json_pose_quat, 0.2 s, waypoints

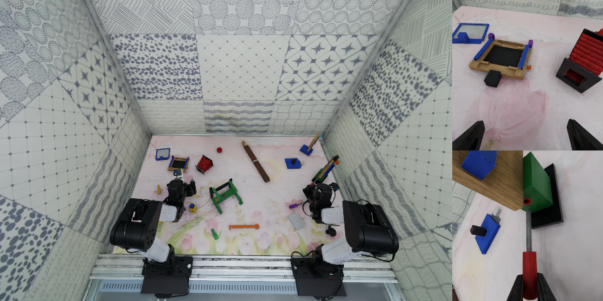R 349 -369 38, 81 -21 -55, -57 -54 -63, 13. L 368 290 53, 86 7 -51, 11 -99 5, 87. Camera -95 65 906, 62 1 -78, 1 -100 0
{"right": {"position": [0.349, -0.369, 0.038], "rotation": [0.140, -0.751, 0.461, -0.451], "gripper": 0.013}, "left": {"position": [0.368, 0.290, 0.053], "rotation": [0.005, -0.866, -0.058, -0.497], "gripper": 0.087}}

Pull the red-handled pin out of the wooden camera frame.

{"right": {"position": [0.346, -0.366, 0.041], "rotation": [0.151, -0.745, 0.463, -0.456], "gripper": 0.000}}
